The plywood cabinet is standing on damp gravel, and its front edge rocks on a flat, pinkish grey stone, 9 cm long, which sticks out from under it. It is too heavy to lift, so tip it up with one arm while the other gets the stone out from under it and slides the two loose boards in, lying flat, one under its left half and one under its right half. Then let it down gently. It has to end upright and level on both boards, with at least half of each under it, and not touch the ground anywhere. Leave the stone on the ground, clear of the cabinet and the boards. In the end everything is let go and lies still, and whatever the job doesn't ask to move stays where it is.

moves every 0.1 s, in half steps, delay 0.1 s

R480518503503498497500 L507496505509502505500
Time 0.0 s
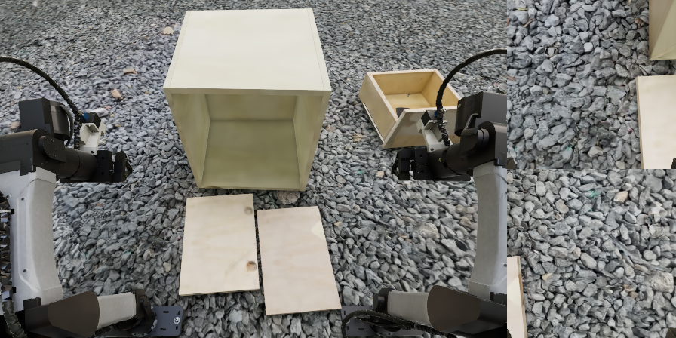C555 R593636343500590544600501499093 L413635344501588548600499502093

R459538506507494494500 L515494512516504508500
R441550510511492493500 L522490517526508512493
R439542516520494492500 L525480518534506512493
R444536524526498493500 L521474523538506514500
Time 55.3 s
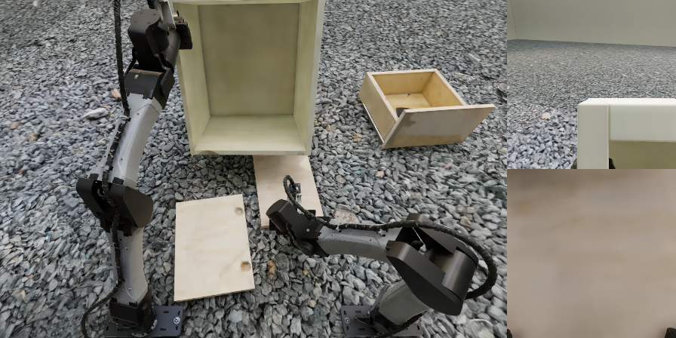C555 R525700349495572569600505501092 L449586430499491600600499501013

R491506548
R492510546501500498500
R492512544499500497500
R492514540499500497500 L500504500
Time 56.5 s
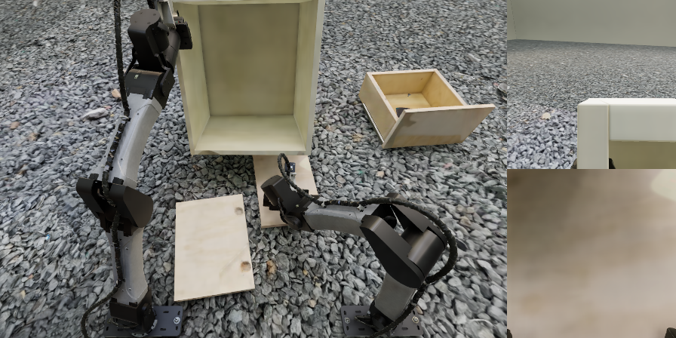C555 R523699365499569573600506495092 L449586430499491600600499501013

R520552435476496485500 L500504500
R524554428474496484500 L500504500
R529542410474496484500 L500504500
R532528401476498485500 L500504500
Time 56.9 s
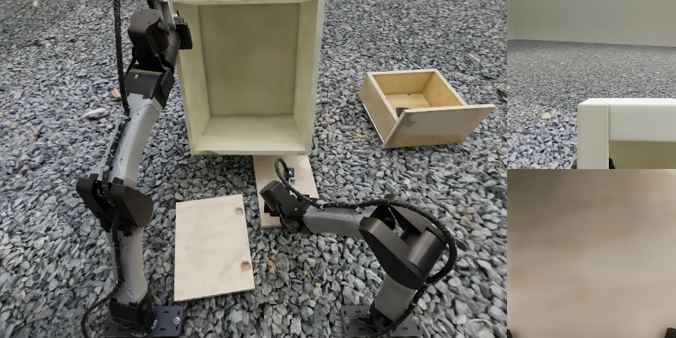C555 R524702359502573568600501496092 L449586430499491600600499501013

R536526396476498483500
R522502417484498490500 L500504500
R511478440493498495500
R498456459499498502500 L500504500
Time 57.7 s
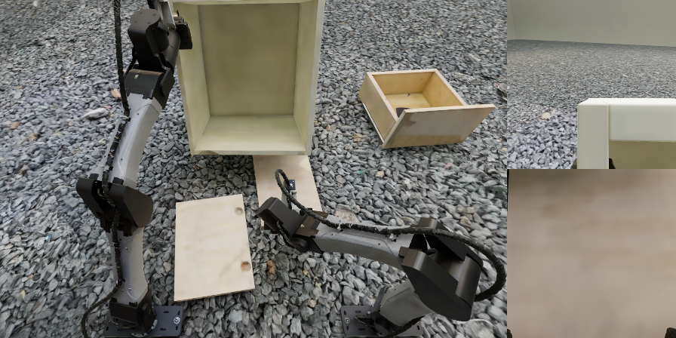C555 R522692344497574567600502501092 L449586430499491600600500501013

R508508495 L500504500
R506506496 L500504500
R506506496 L500504500
R503506497 L500504500
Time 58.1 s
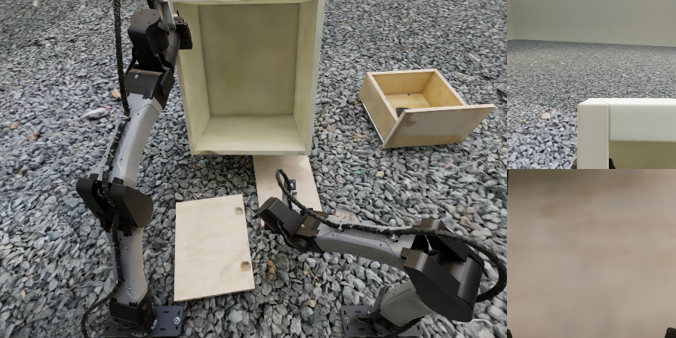C555 R523692344498575566600501501092 L449586430499491600600500501013

R503504497
hold
L499504502
L500504500
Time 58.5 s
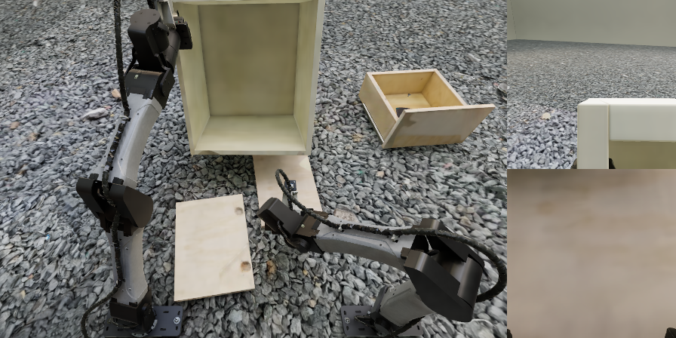C555 R523693343499575566600501501092 L449586430499491600600500501013

L500504500
hold
R499502478494496500500 L500504500
R496502458487492500500
R496502430481488499500
R496502411476486502500
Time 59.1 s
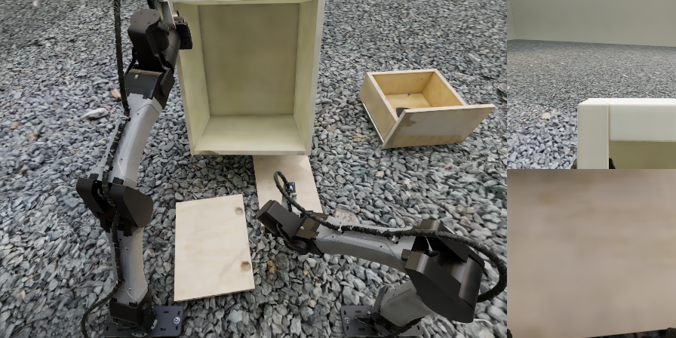C555 R522693339498577564600499503092 L449586430499491600600500501013

R500504419476488502500 L499504502
R505512423475490499500 L499504502
R510518427474492495500 L500504500
R501540451481494499500
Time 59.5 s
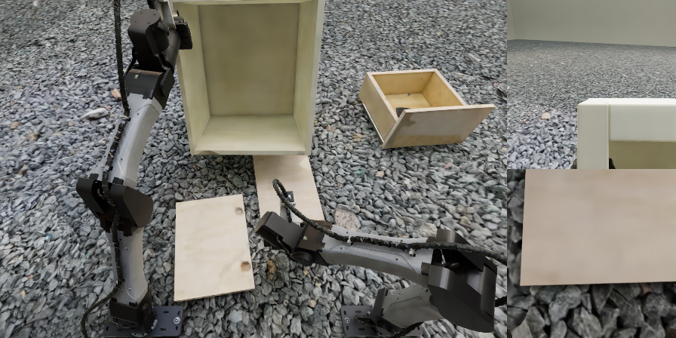C555 R521692329494582557600500510092 L449586430499491600600500501013

R494552476488496504500
R491556495491498507500 L499504502
R492556505492498505500 L499504502
R490550509494498504500 L499504502
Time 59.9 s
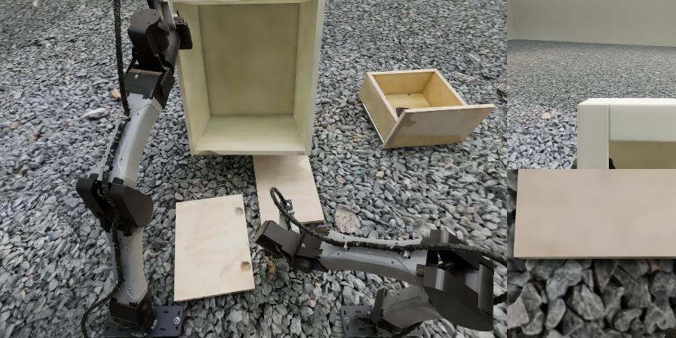C555 R520697326493584554599501511092 L449586430499491600600500501013

R496544511495498502500
R497538508493496502500
R499532508494496500500
R501528509494496500500
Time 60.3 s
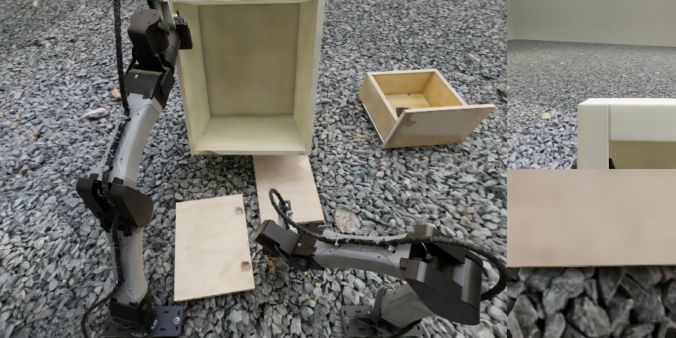C555 R520701329493584554600502510092 L449586430499491600600500501013

R504528508492496497500
R505528508493496495500 L500504500
R508528507493496495500 L500504500
R503524503494494498500 L500504500
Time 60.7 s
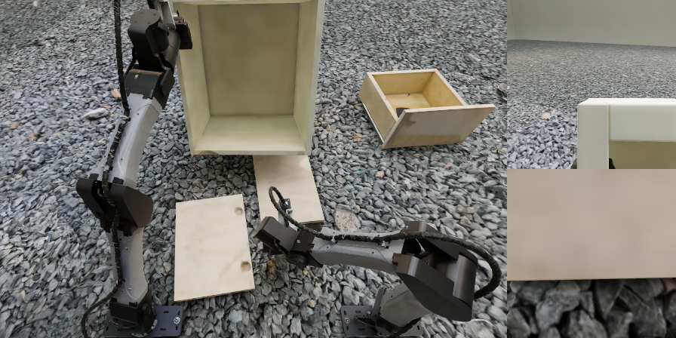C555 R521703331495584554600500509092 L449586430499491600600500501013

R502518501494494500500 L500504500
R501518496494494500500 L500504500
R502518494494496500500 L500504500
R502518494494496500500
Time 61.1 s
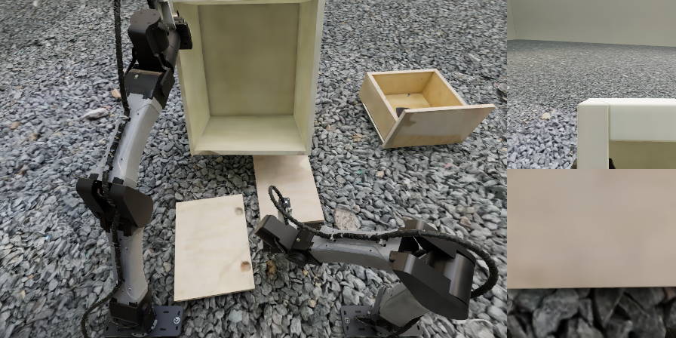C555 R520703332494584554600501510092 L449586430499491600600500501013

R503518492494496500500 L500504500
R505516493494498498500
R504512495
R501506498 L500504500
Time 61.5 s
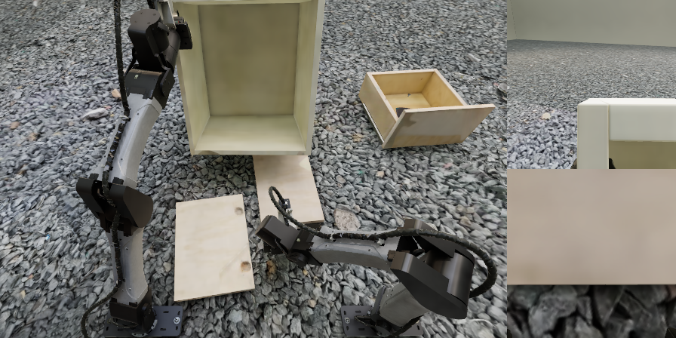C555 R521705331494585552599500511092 L449586430499491600600500501013

L499504502
hold
L499504502
L500504500
R494496528498500499500
R487490553496500500500 L500504500
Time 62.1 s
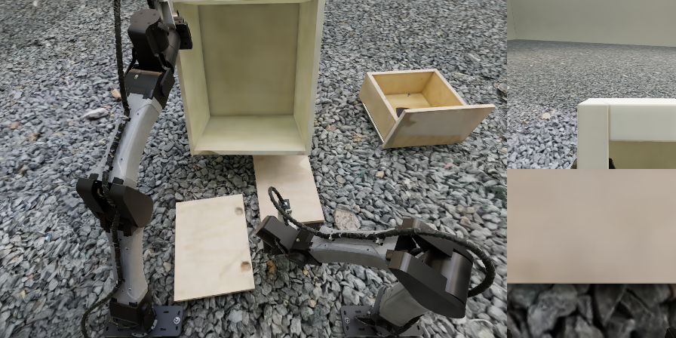C555 R521706331494586551599500511092 L449586430499491600600500501013

R480482565500502504500 L499504502
R477476557507500505500 L499504502
R479472546512500507500 L499504502
R479466556521504508500
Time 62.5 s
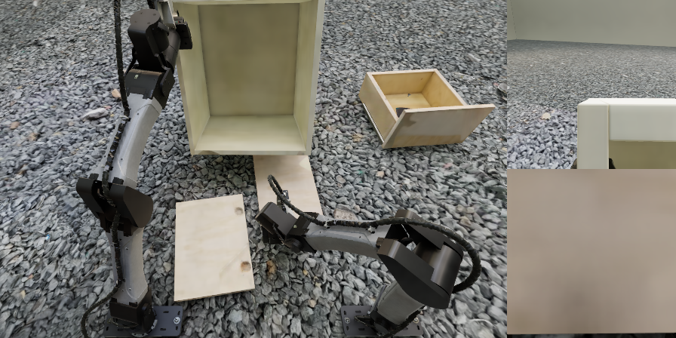C555 R520706338495587549600500510092 L449586430499491600600500501013

R479462575524508509500 L500504500
R478458590529512509500 L500504500
R478454601533514510500 L499504502
R478450605536516511500 L497504501
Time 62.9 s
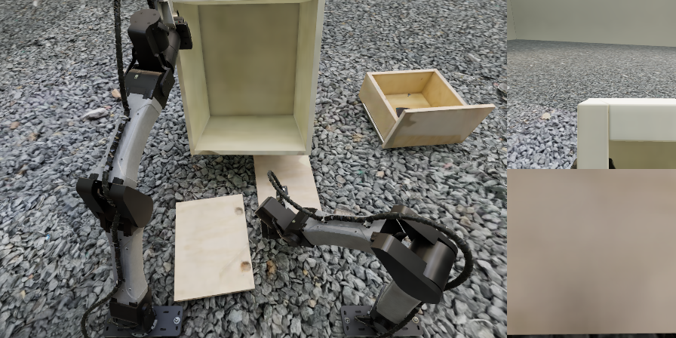C555 R520706344496585552600500508092 L449586430499491600600500501013

R482448606539516510500 L497504501
R484444607541518511500 L500504500
R486446601540518508500 L502504501
R490450596538516508500
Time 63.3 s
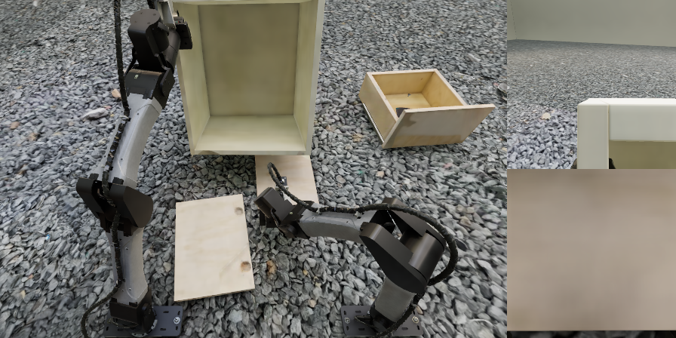C555 R518705354496581559600502504092 L449586430499491600600500501013

R495458583534514506500 L499504502
R500466575533514504500 L497504501
R499464559528512504500 L497504501
R495462549526510503500 L500504500
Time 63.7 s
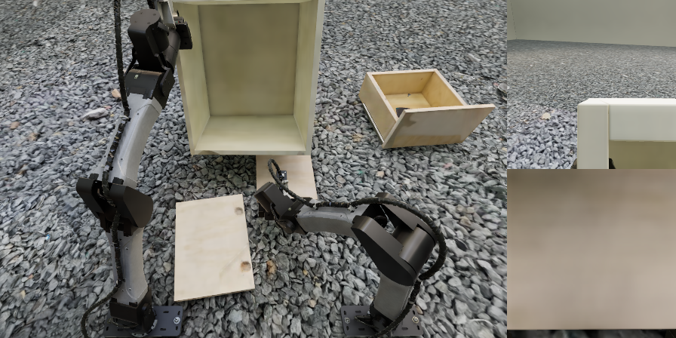C555 R518705359498576565600502501092 L449586430499491600600500501013

R497466537520508503500
R498472529516508502500
R503482499507506498500 L497504501
R507492470500506496500
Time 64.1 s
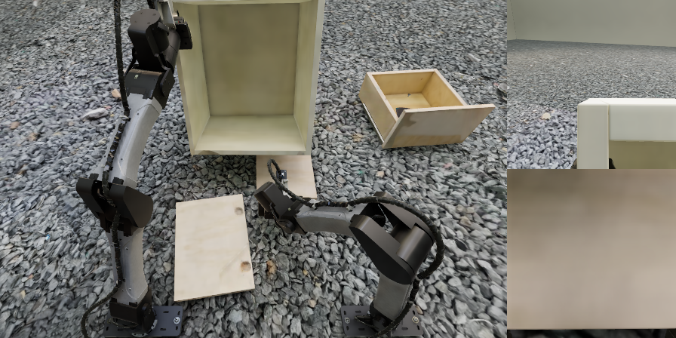C555 R518705360498575566600502501092 L449586430499491600600500501013

R508496460498504495500
R515492437495504492500
R520480422495502490500
R526480418494502487500
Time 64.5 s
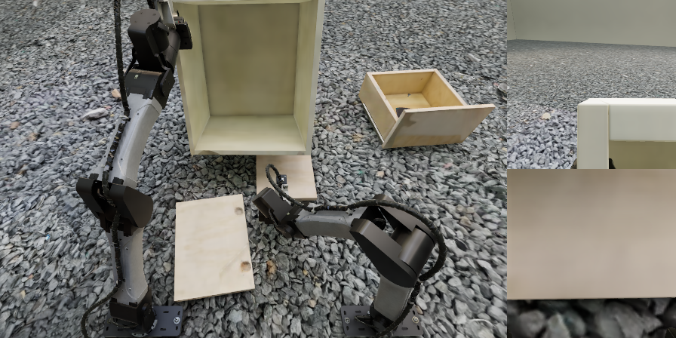C555 R519706353500578563600499501092 L449586430499491600600500501013

R512458438500502494500
R499436461508502503500
R487416476514502509500
R479406482516500514500
